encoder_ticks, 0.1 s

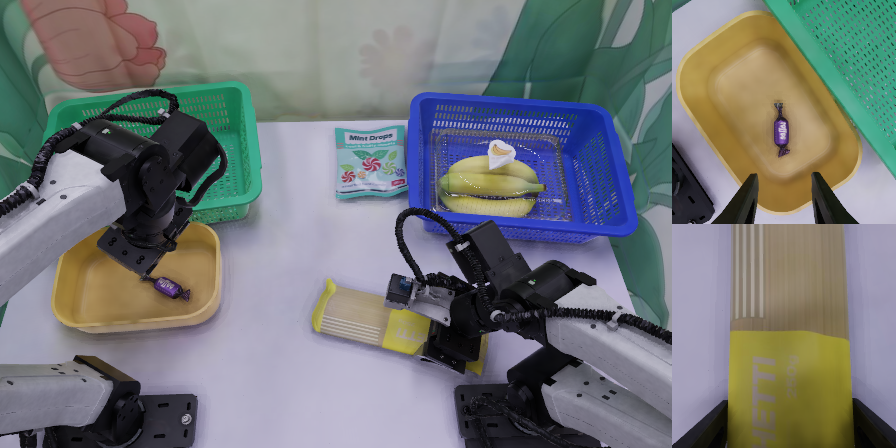R joints 30 49 17 -39 -20 -39, 114 -149 28, 11 45 -89, 95 -30 -4, 81. L joints -29 74 59 -75 -21 -89, 203 236 147, 18 32 -93, 87 -50 0, 39. Camera -128 -9 768, 50 -2 -87, -3 -100 0
2385,2602,2243,1607,1823,1606,81,1713,2889,2723,1189,1803,1032,39

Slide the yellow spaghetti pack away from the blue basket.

2534,2561,2256,1625,1845,1691,66,1713,2889,2723,1189,1803,1032,40
